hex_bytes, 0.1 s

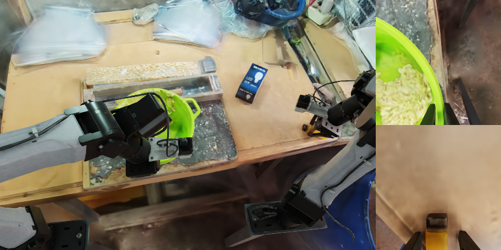R 434 720 395, -24 97 10, 41 1 91, 42. L -48 606 230, 32 94 12, 9 9 -99, 11. Camera 736, 4 88 48, 100 -5 0

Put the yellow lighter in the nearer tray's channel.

800800800800800800E847F37FC82D800800800FFF
